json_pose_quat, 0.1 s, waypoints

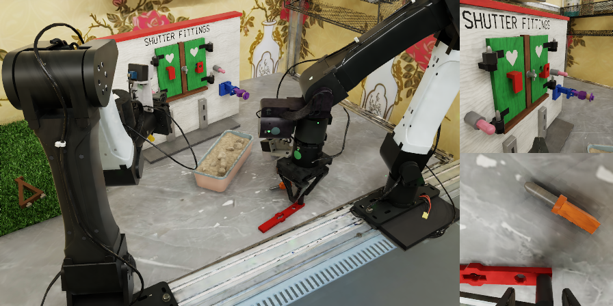R 101 -117 36, 1 3 -100, 21 -98 -3, 37. L 362 78 195, 70 -71 10, -71 -70 -1, 0. Camera -355 291 545, 73 -39 -56, -47 -88 0
{"right": {"position": [0.101, -0.117, 0.036], "rotation": [0.015, -0.994, -0.104, -0.009], "gripper": 0.037}, "left": {"position": [0.362, 0.078, 0.195], "rotation": [0.284, 0.617, -0.262, 0.685], "gripper": 0.000}}

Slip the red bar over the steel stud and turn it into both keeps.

{"right": {"position": [0.099, -0.123, 0.026], "rotation": [0.001, -0.995, -0.103, 0.004], "gripper": 0.038}, "left": {"rotation": [0.285, 0.617, -0.262, 0.685]}}
